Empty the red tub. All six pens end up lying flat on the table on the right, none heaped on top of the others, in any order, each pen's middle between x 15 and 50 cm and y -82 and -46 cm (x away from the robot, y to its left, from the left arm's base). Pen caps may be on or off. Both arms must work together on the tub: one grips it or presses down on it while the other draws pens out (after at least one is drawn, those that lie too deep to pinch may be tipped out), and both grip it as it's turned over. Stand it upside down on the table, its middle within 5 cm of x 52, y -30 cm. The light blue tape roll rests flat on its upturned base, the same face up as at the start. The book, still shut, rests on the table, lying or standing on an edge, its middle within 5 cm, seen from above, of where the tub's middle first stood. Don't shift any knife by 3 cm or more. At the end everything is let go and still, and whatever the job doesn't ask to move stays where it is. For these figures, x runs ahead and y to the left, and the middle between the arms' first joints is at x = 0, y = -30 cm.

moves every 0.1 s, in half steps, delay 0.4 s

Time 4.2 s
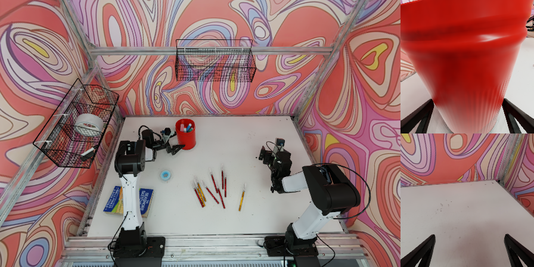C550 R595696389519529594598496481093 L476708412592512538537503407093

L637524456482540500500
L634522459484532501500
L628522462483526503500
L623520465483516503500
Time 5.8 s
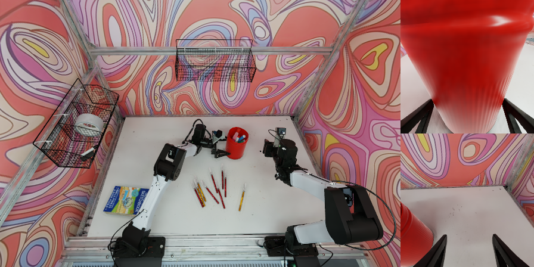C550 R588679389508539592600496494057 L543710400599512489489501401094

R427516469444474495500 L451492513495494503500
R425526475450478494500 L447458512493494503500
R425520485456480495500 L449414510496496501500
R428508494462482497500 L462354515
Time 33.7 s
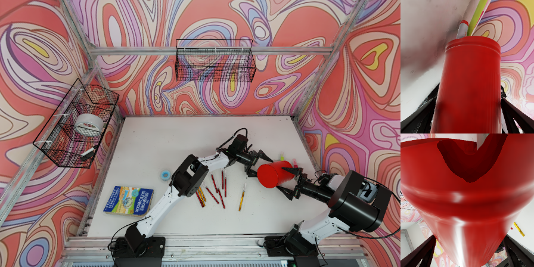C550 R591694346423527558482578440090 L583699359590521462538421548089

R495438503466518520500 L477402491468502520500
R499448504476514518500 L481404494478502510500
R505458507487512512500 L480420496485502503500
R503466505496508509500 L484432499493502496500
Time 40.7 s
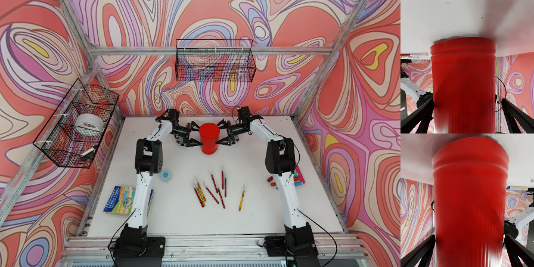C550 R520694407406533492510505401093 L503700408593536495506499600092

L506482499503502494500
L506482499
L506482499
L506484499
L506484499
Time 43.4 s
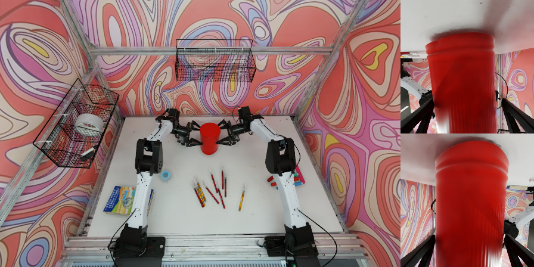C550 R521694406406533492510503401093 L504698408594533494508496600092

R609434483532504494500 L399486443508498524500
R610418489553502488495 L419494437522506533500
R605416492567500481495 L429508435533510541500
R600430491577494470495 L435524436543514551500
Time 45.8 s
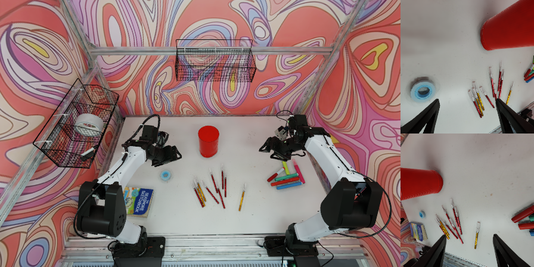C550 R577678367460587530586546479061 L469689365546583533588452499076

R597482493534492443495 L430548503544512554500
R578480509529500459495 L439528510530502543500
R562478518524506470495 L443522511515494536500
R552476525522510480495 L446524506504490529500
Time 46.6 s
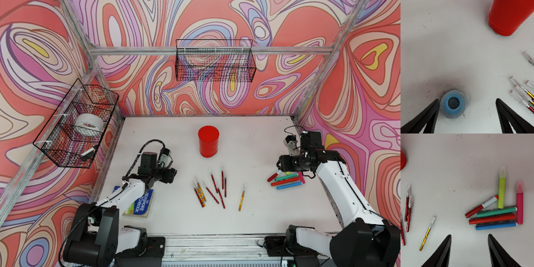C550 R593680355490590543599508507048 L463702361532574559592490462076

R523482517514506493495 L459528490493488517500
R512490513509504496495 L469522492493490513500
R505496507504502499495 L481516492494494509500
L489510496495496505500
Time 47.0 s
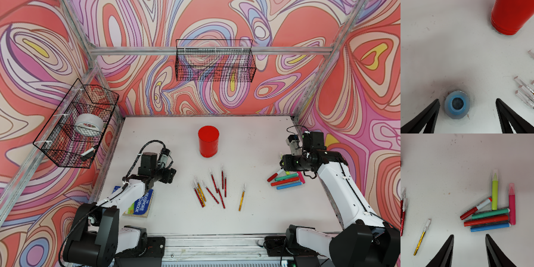C550 R596679356495588547600504505041 L461703361529574561593495462076

L494508497
L498504498
hold
hold
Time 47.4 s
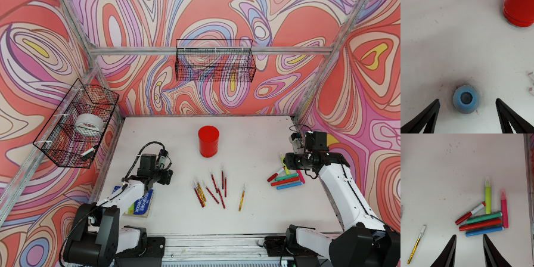C550 R599677358498586551600500503035 L457705360522576561594500466076

L504498503
hold
L502498502
L502496502
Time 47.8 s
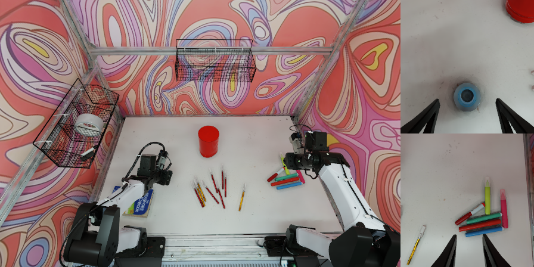C550 R599677358498586552600500503034 L456706360521578559594500467076

L502496502
L502496502
L502496502
L501520504502500498495
L503546507502500498495
L503562507
L503562507
L503536515509500498500
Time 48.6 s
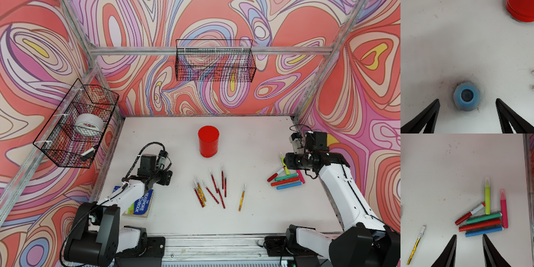C550 R599677358498586552600500503034 L456706360521578559594500467075

L504518521513500498500
L504506519511500498500
L503504515509500498500
L502504509506500499500
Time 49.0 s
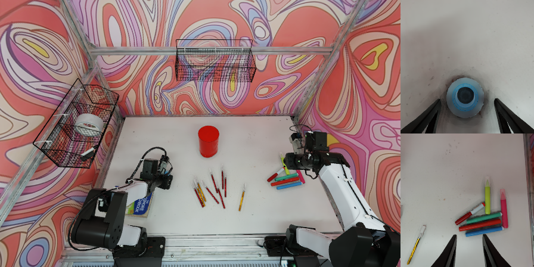C550 R599677358498586551600500503034 L456717358520581556594499467072

L502504502
L500504500502500498495
L500504498502500498495
L500504498500500500492
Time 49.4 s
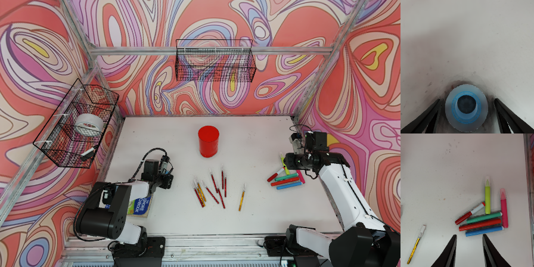C550 R599677357498586551600500503034 L457719361521578558594500467072

L500504498500500500492
L500504498500500500492
L500504498500500500492
L500504498500500500492
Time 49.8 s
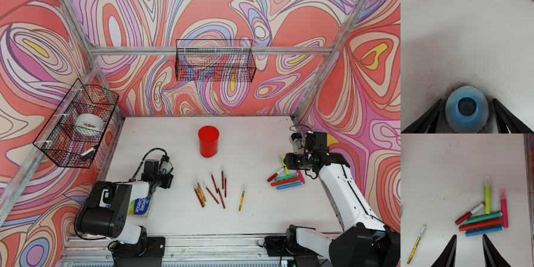C550 R599677357498586551600500503034 L457719361521578559594500467066

L501504496498500500492
L499504496498500500492
L499504496498500500492
L499502496498500500495
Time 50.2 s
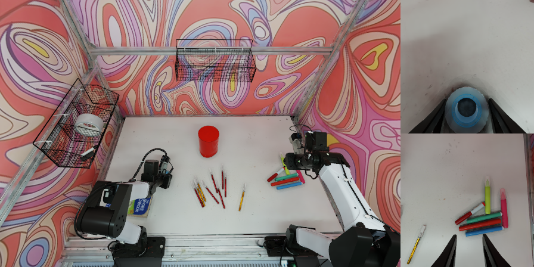C550 R599677357498586551600500503034 L457719361521577560594500467054

L499504496498500502506
L501466496
L500430498
L520394512
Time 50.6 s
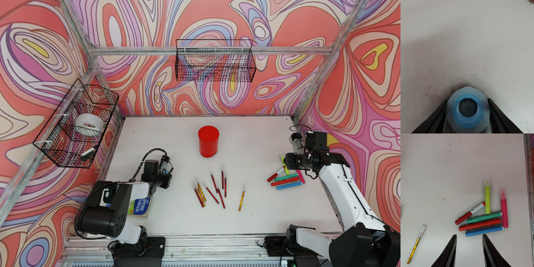C550 R599677357498586551600500503034 L457719362521577560594500467052

L540368536502504498500
L567366552500506498500
L579374552496508499500
L587380554494506501500
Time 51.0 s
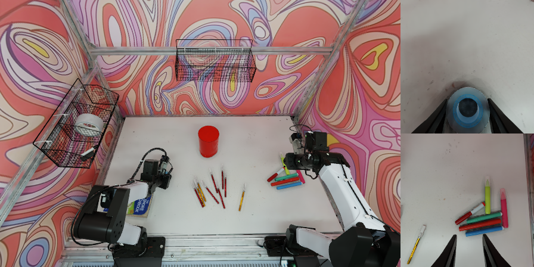C550 R599677357498586551600500503034 L457715360520578559594500467052

L587388556491506502500
L587402556491504502500
L587410556493504503500
L592432559493504503500
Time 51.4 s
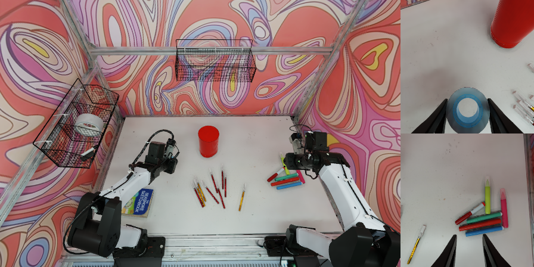C550 R599677357498586551600500503034 L468693371525575561592500461052

L596446562494506501500
L599468566496508501500
L601480569498508502500
L604484571500508502500
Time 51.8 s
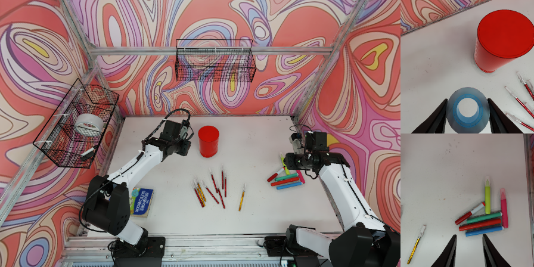C550 R599677357498586551600500503034 L484677383528576559590500457052

L608482572500508500500
L572480547
L533482517
L503484494
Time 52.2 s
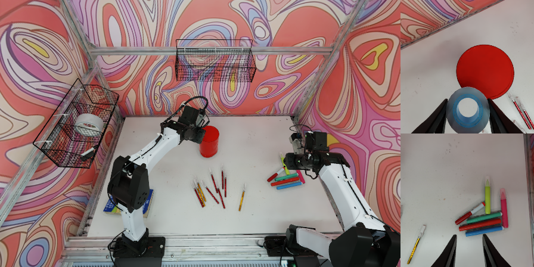C550 R599677357498586551600500503034 L501674395530578555588500452052

L500478498
L502474500
L504472503505500497500
L506472503505500497500
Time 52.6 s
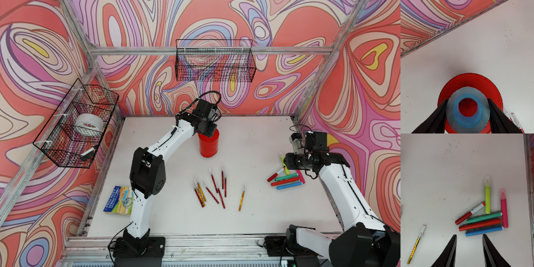C550 R599677357498586551600500503034 L512675403532579553586500449052

L506476503505500497500
L504484501
L502494498
L500496498
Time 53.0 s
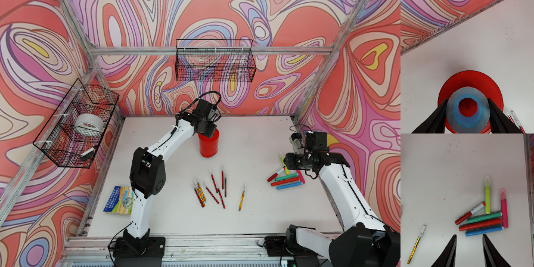C550 R599677357498586551600500503034 L512675403531579552586500449052

L502496498
L502496498
L502496500
L500496500
L500496500
L500496500
L500496500
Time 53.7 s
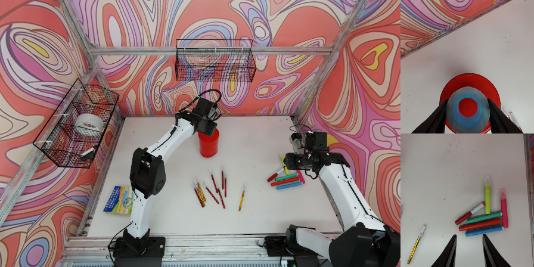C550 R599677357498586551600500503034 L512673403532578553586500449052

L500496500
L499510496
L498526491
L498534489
L500532490
L504516499505500497500
L504502501507500495500
L502496502507500497500
L502496500
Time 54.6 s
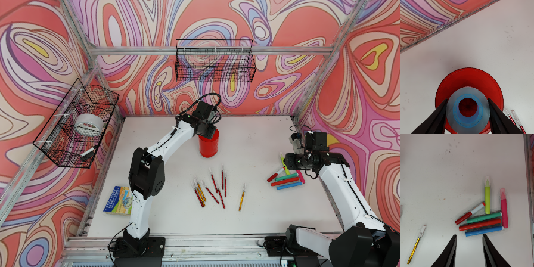C550 R599677357498586551600500503034 L511678401531580552586500449052

L502496500504500499524
L500496500502500498524
L500498498502500498515
hold
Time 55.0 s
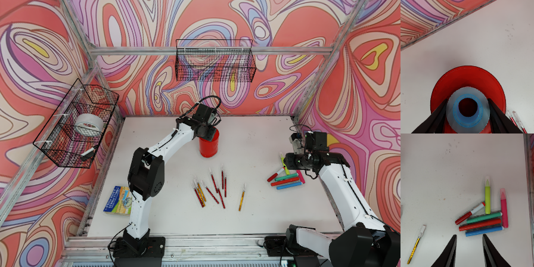C550 R599677357498586551600500503034 L512680401531579553586500449052

hold
hold
L495480493
L493462486
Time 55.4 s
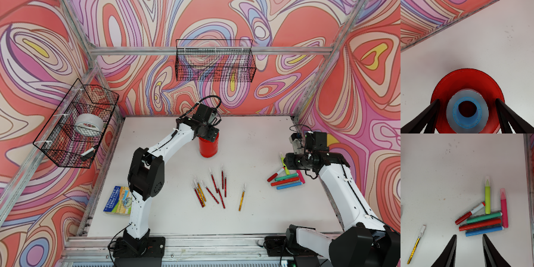C550 R599677357498586551600500503034 L512679401532578553586500449075

L479454463
L466452444
L451468417
L440490401
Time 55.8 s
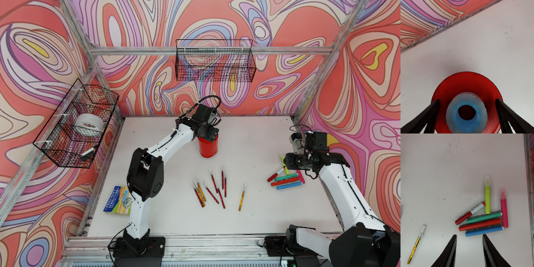C550 R599677357498586551600500503034 L512678401532578554586500449075

L419534392491496504500
L404560398489492504500
L391578403489488504495
L385578410489488502495
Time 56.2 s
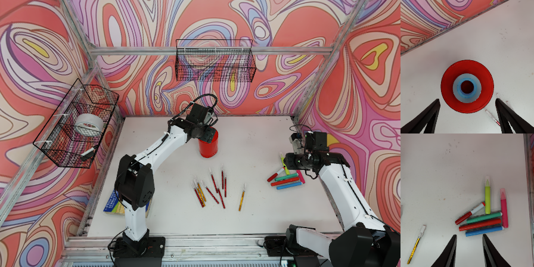C550 R599677357498586551600500503034 L506670391533576555586500449075

L387574412490488500492
L391570411492490500494
L394572408490492500493
L394576406489494502500
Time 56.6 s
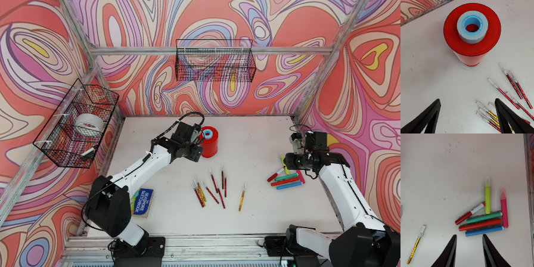C550 R599677357498586551600500503034 L490679371528581551588500452072

L395578402487496504494
L396580398485498503500
L398572394483498503495
L400568387477500504500
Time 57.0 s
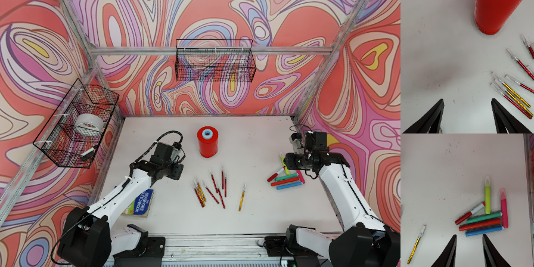C550 R599677357498586551600500503034 L470691354522583550592499462063

L405554379466498506500
L411544374458496506500
L418532368450494504500
L423524363447494502500
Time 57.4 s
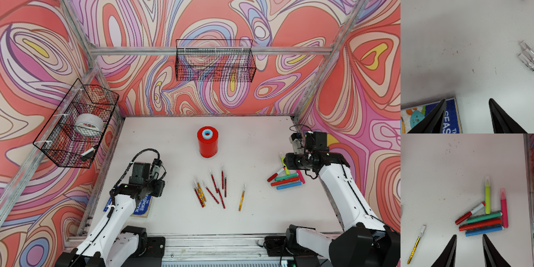C550 R599677357498586551600500503034 L449701340515585551596500472057

L430514368447494498500
L436502381452496497500
L459500408464506495500
L481500433475514493500
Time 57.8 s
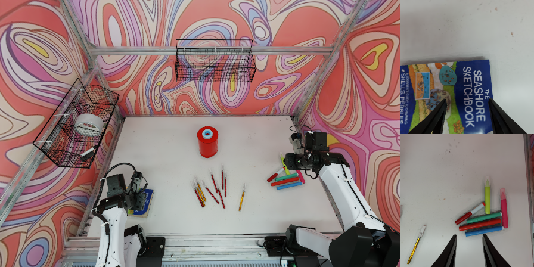C550 R599677357498586551600500503034 L429706324502592540599503488056

L501498462485518491500
L512498478490516490500
L517496487492512488500
L516496489492508488500
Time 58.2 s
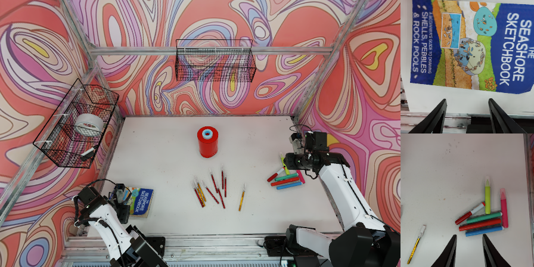C550 R599677357498586551600500503034 L416707308495597522600505500056

L516496491494506489500
L514496491494504489500
L514498493496502489500
L511500496498502491500
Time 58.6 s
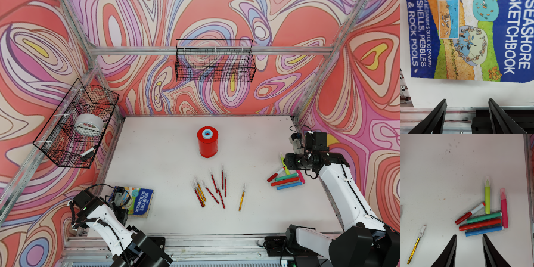C550 R599677357498586551600500503034 L415707305496598519600506494056

L509500498
L506500501
L502498502
L501498504
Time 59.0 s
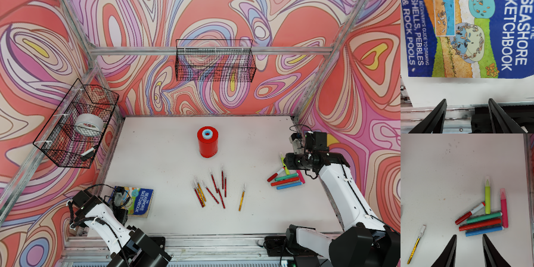C550 R599677357498586551600500503034 L416707305498599517600503492056

L499498504
hold
hold
hold
